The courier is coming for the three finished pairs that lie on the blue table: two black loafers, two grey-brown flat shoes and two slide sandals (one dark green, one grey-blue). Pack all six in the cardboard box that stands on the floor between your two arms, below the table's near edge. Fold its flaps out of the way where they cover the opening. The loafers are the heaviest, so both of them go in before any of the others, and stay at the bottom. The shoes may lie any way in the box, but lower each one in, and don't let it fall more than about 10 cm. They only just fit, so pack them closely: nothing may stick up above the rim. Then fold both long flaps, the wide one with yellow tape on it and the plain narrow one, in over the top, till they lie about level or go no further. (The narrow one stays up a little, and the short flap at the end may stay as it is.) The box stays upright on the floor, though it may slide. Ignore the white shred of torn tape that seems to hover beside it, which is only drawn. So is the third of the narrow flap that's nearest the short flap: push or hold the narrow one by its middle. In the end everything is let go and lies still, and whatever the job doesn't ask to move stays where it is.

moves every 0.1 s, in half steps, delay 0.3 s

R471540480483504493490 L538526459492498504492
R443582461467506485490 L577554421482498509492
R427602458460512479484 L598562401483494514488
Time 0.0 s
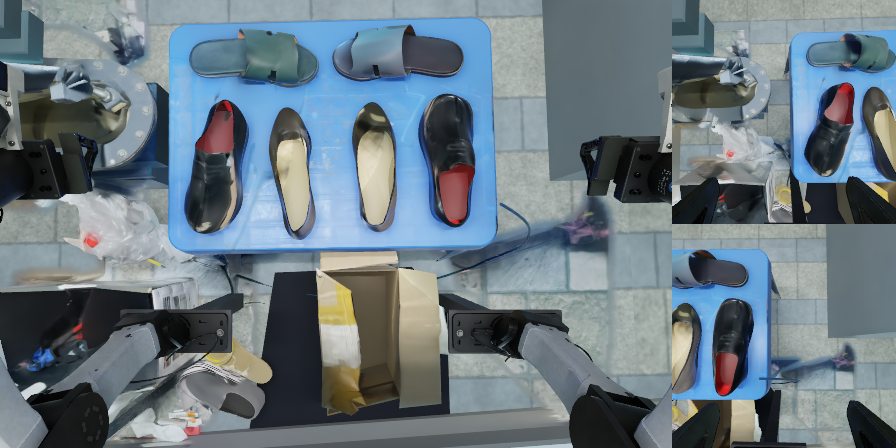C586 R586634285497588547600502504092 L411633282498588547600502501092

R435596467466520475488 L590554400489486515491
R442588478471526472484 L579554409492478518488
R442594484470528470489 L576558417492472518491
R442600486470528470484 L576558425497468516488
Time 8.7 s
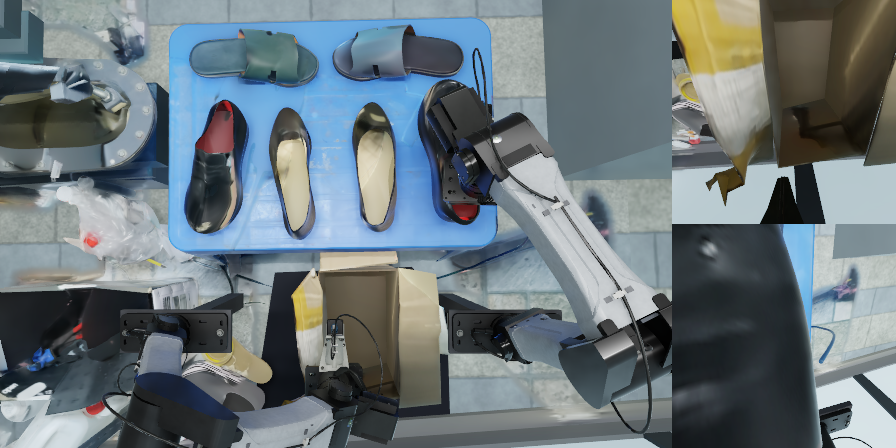C586 R556680278525597499597475497008 L497719190498600498600502499000

hold
hold
hold
R481486486500474500493 L465482531501500496514
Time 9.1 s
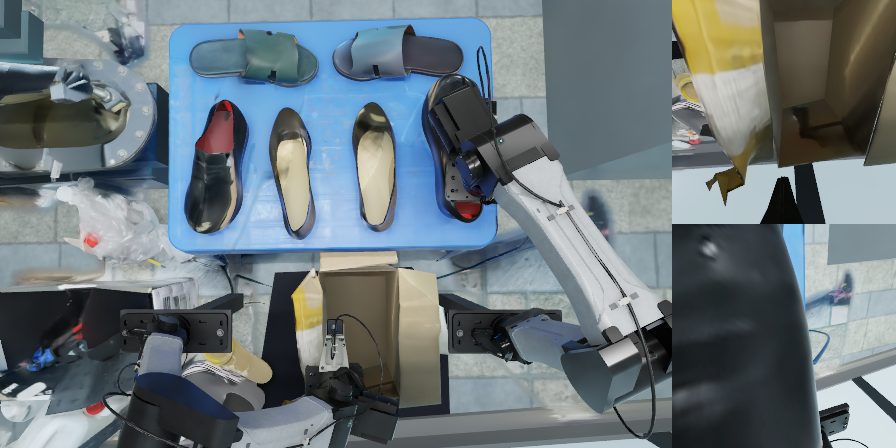C586 R557680278526597500597474496008 L497719190498600498600502499000

R463470472501446503493 L432464564500502494507
R452456453501422503493 L409448589501504490505
R447454441499410502493 L407444595502508488500
R453466435496406499493 L404448600503512490505
R458480434493406496493 L406448605505514491500
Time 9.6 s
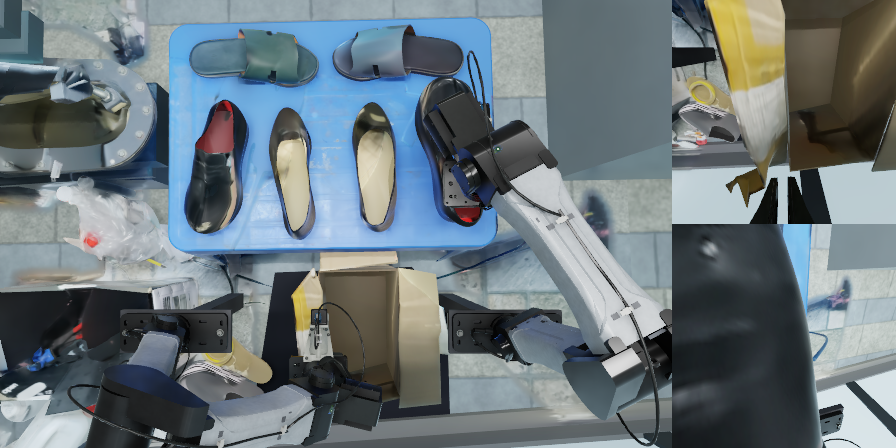C586 R553675275524597507596475512008 L487714199500600498600500502006

R461492431492404493493 L418446615505518491507
R464502428488404490493 L428442622507522492505
R464512428489404488493 L439442628506526494508
R462518427489404488493 L445440629504532493506
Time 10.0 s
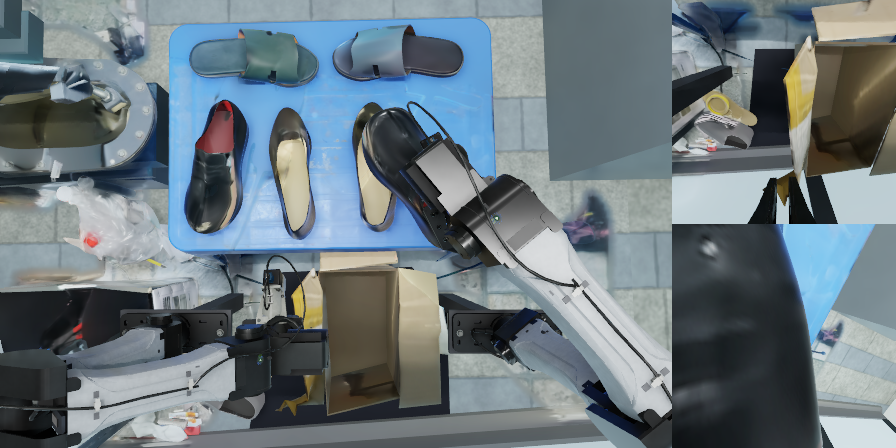C586 R545668267518597518584476549008 L471705216504600499600496506011

R465530426489404488493 L466428636505534489508
R464540428490404491493 L476422643507538485505
R464556428488404490493 L484426646504538487508
R465568426488404490493 L487430647504536487506
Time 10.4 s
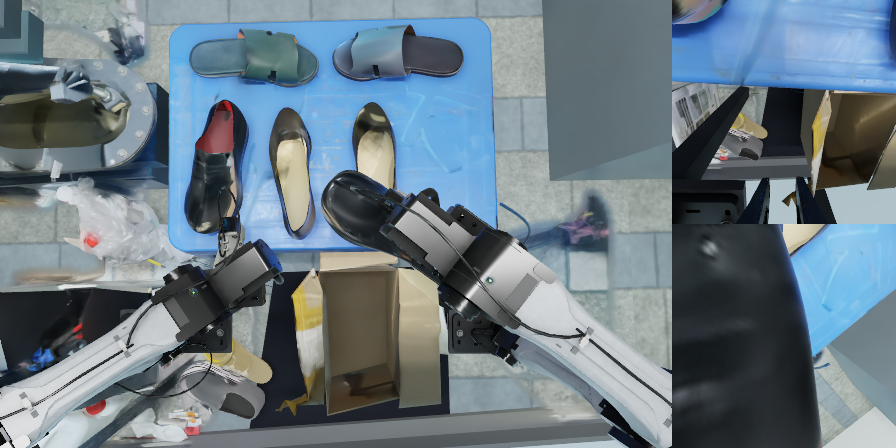C586 R538666255510597524546474585008 L455694241506600501599494509023

R462582421487404488493 L495432649504534487508
R462590415485404487493 L499434651505530485506
R463602417485404487493 L503442652502526486509
R468612423485404489493 L504448648500522485507
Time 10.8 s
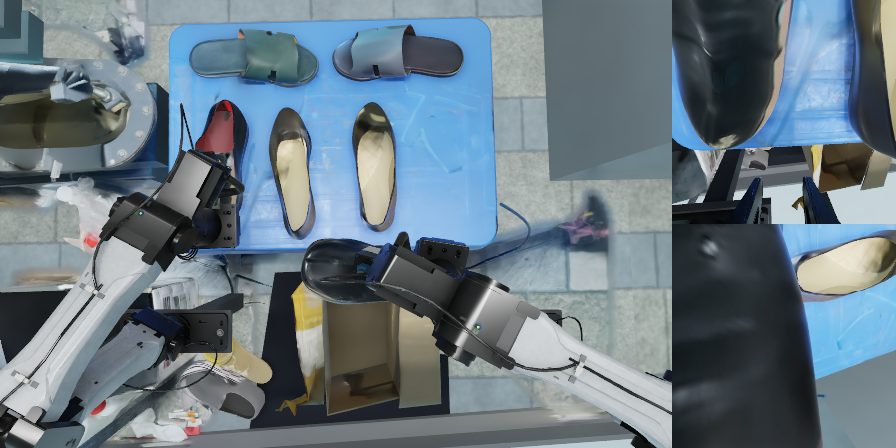C586 R532672248502596528508472596008 L450684262509600501600491502031

R470614421485402487493 L515492641502520486507
R473614418486400485493 L523534635505518485500
R473616414486398483493 L524540583502514488500
R478622411485398481493 L520524548503510490500
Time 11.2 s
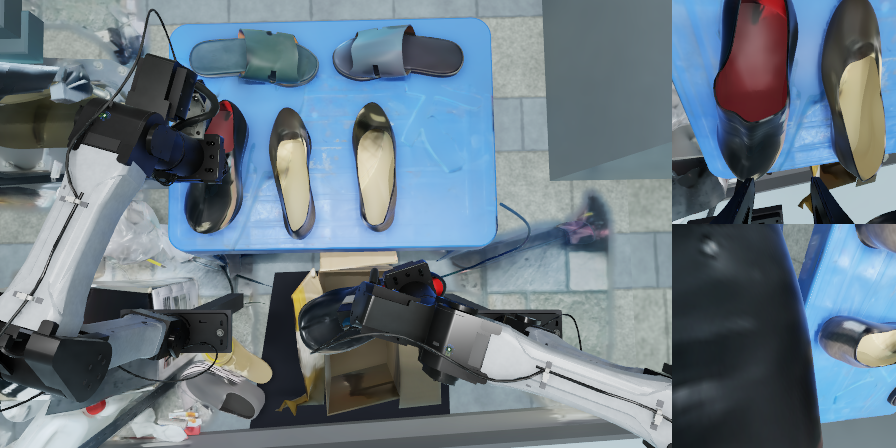C586 R523687238489596526459472587008 L447674289514599500599486494043

R485626407484398478493 L517498526505506491500
R491628407484398476493 L517494526507506492500
R494642404484400476493 L516494524506504494500
R499656401484404476493 L514496523504504493500
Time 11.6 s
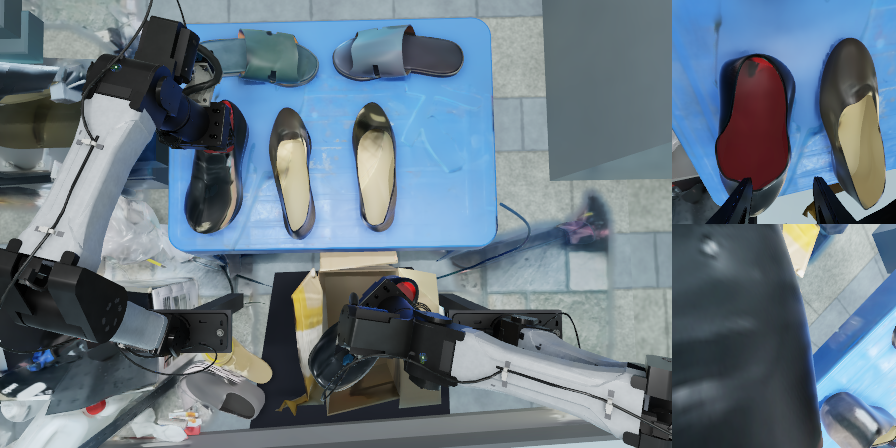C586 R514701229480596520424472559008 L448680296516599497598484491045

R512670414484422476493 L511500518504502495500
R527676427484440476493 L508504509
R547672452486462477493 L503504503
R561666467486474479493
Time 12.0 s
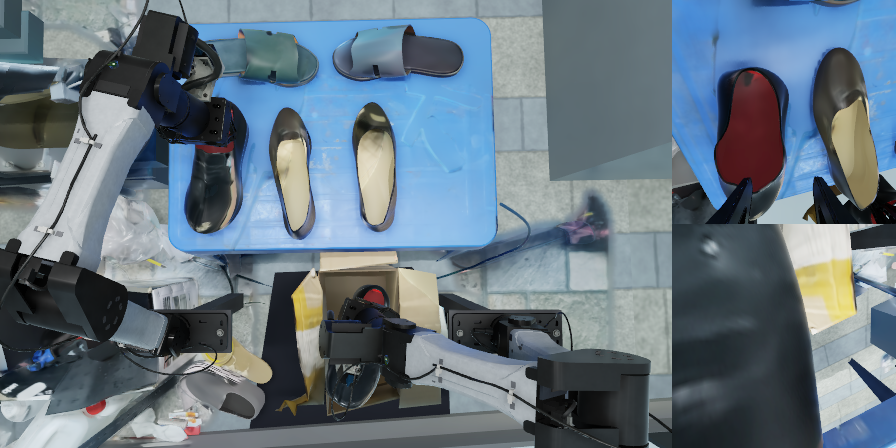C586 R505721220476596511406474521008 L450679299519598500598481489045

R572658477486482479493
R577654480484484478493
R577650482484484478493
R569646488483484482493
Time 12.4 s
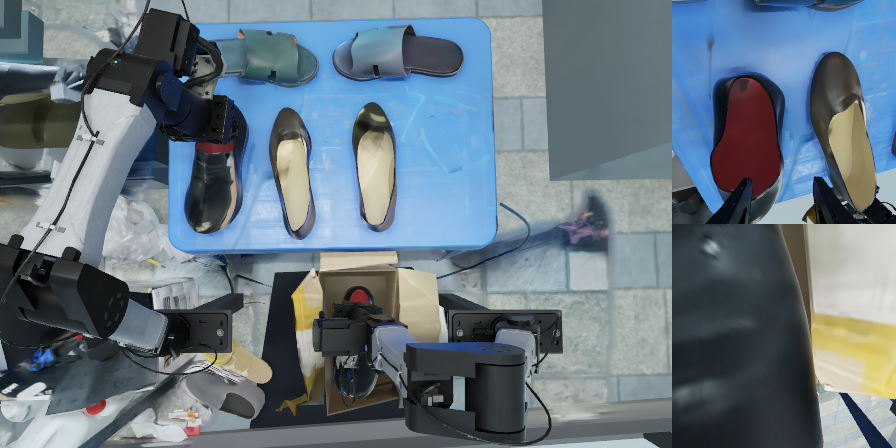C586 R502746218475597509404475509008 L450680299519598499597481489045

R557640493483484486493
R554636494483484488493
R560636489481482486493
R565636487481482486493
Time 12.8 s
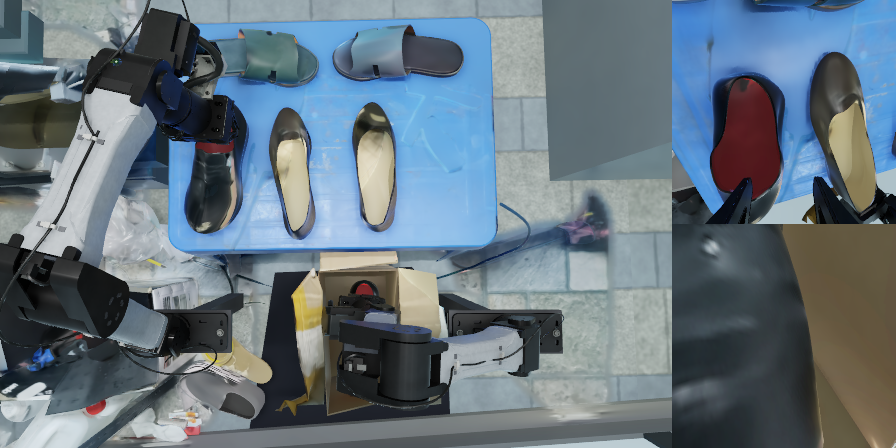C586 R506768220478597508403477506008 L450680299520598499597481489045

R564632482481484486493
R561626479481488486493
R562616475484494484493
R563608474484498484493
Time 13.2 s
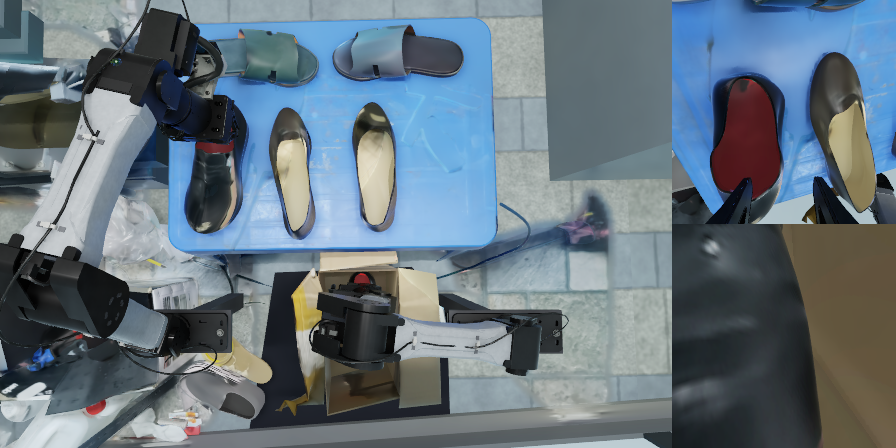C586 R506789223478597506403478503008 L450680299520598499597481489045

R558592474485500487493
R553580477487502489493
R558554476487502488493
R562534475487500488493
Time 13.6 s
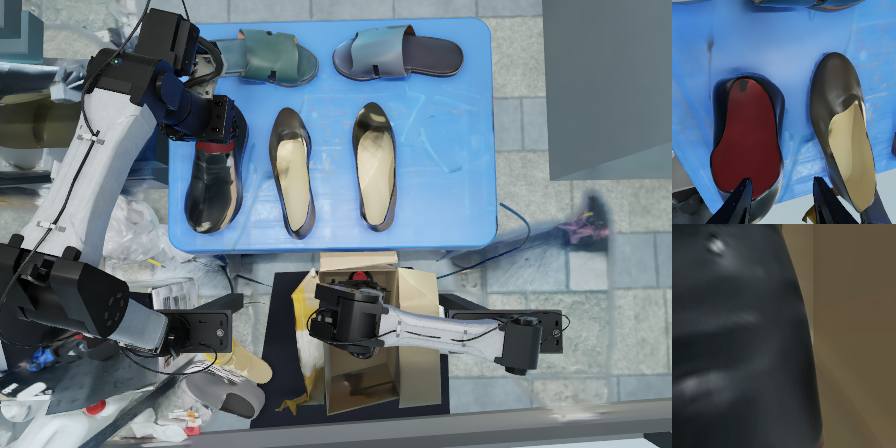C586 R505806223478598505402478503008 L450680299520598499597481489045

R567522475488498486493
R569520475488498486493
R569520475488496486493
R569520475486496485493
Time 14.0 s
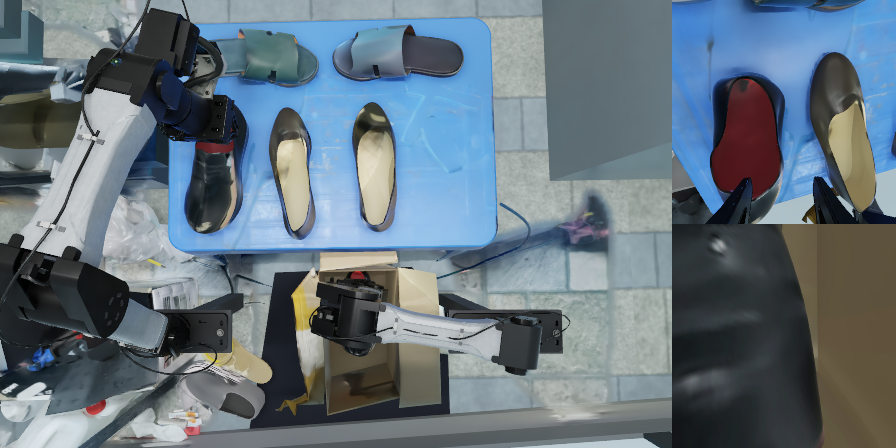C586 R504810223478597505403477505008 L450680299520598499597481489045

R564516476488496486493
R543510478488496490493
R524502482491496495493
R510500488494498498493
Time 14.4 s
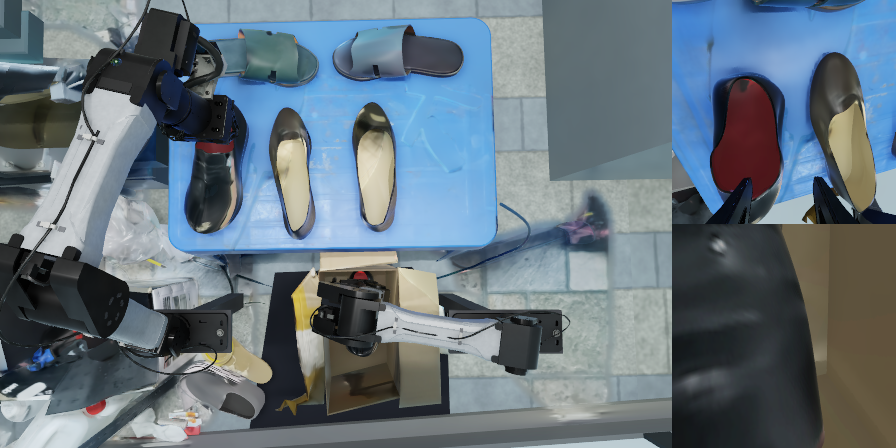C586 R509812222481598503402481506008 L450680299520598499597481489045

R507500492
R508500496
R508500496
R507500498
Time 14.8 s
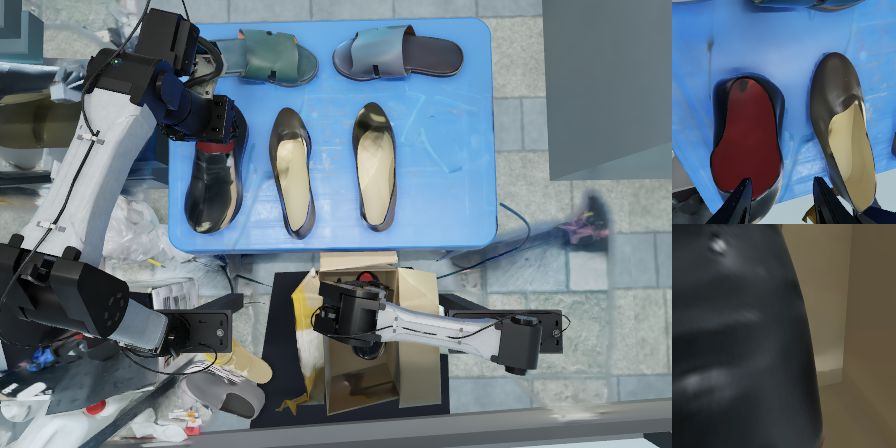C586 R511813221482598500402482506008 L450680299520598499597481489045

R507500498
R505500497
R504500499
R504500499
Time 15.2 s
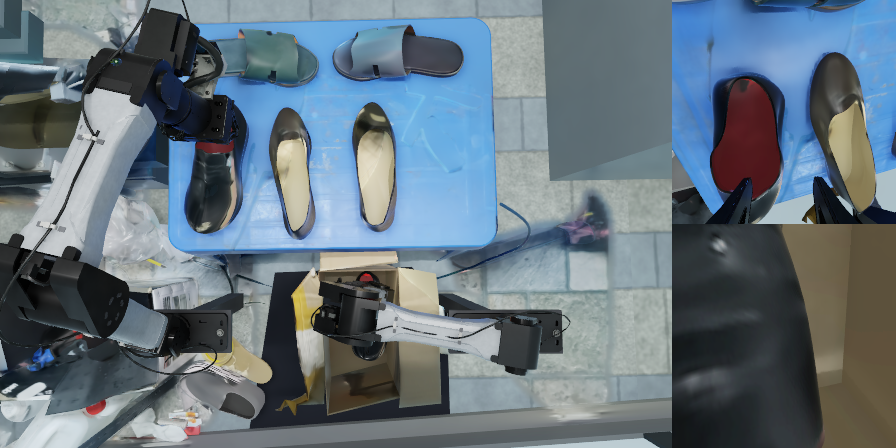C586 R511813220482598499402482506008 L450680299520598499597481489045

hold
R503500499500500500521 L500536485496500501500
R501500498500500500521 L502570473491500501500
R499500502502500501515 L503602465489500503500
R484500510505500504500 L507610471489500503500
R475484513506500506500 L508588488493500502500
R467466513507498511500 L512572495493500502500
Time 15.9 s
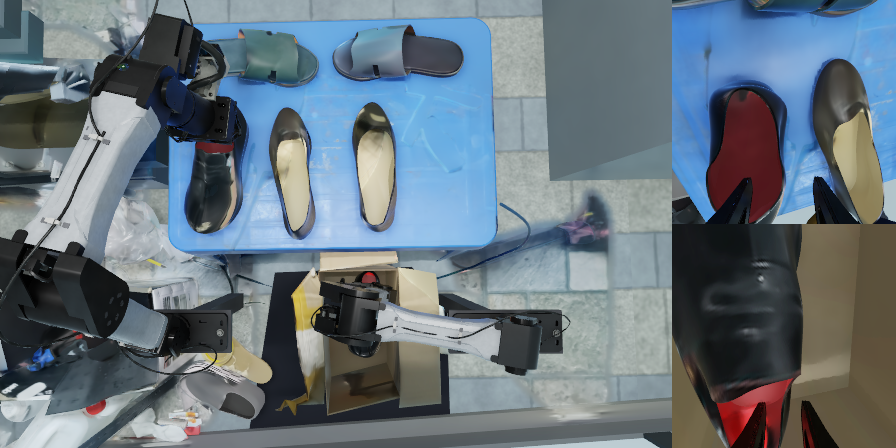C586 R514812219484599496401484506027 L450687300520598501597480488045

R458432514508496513500 L509546490493502502500
R445402516509492518500 L506530481491502501500
R434382515509492519500 L503524476491500503500
R437378514509494518500 L503522476491500501500
